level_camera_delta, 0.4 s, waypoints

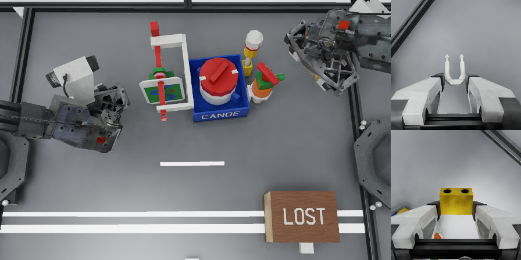R 244 684 334, 17 97 14, 61 1 -79, 40. L -250 715 293, -44 66 61, 86 14 48, 27. Camera 821, -1 96 29, 100 1 0

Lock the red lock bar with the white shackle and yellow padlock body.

R490415472540495482460 L546425448435485487473
